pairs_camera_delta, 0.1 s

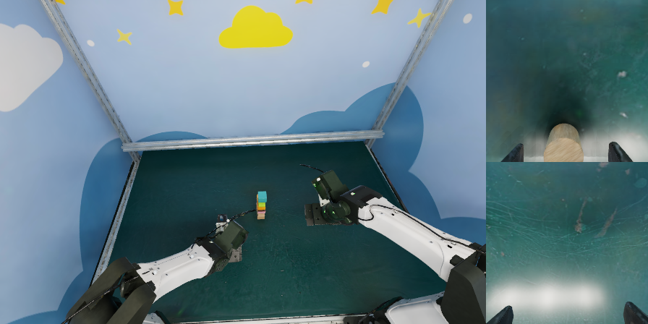R 263 185 769, 2 36 93, 100 -4 0, 92. L -59 300 796, 3 24 97, 100 -6 -1, 62. Camera 832, -3 -65 -76

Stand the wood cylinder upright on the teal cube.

R: position x=+0 y=+0 z=+0 rotation rx=+0.1 ry=+0.1 rz=+0.0 grip=+1 | L: position x=+0 y=+9 z=+8 rotation rx=-0.8 ry=-0.5 rz=+0.4 grip=-1
